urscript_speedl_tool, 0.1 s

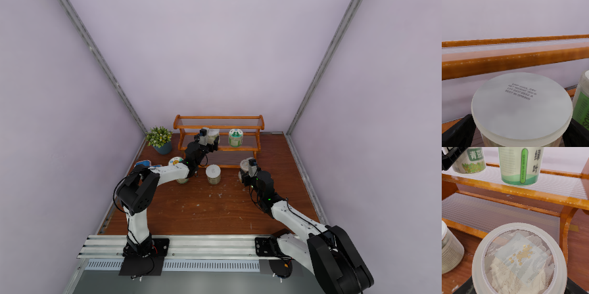R 122 653 391, -30 33 90, 95 0 32, 61. L -73 565 562, 37 -2 93, 93 0 -37, 89. Camera 780, -2 77 64, 100 2 0

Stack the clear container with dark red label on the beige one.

speedl(in_tool([-0.073, 0.005, -0.001, 0.00, -0.05, -0.01]), a=5) # right
rq_move(114) # right
speedl(in_tool([0.004, 0.001, 0.007, 0.00, 0.00, 0.00]), a=5) # left
rq_move(0) # left
